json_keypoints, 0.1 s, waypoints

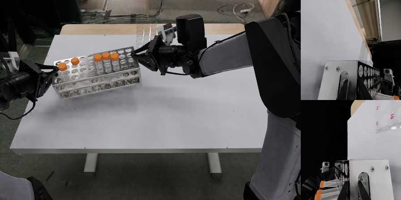R 424 38 116, 38 86 -35, 3 -38 -92, 16. L 372 274 104, 79 -43 -43, 24 -43 87, 18. Camera -61 3 570, 58 -1 -82, -1 -100 0
{"right": {"points": [378.2, -64.5, 157.3, 423.3, 45.4, 132.5, 424.2, 31.5, 99.2]}, "left": {"points": [276.6, 325.3, 155.1, 376.5, 265.4, 120.5, 367.4, 282.0, 87.0]}}

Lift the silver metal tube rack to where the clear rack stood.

{"right": {"points": [365.6, -23.5, 157.5, 429.5, 77.2, 135.6, 430.6, 63.6, 103.8]}, "left": {"points": [330.5, 376.0, 162.1, 411.2, 289.8, 134.1, 409.2, 305.9, 102.0]}}
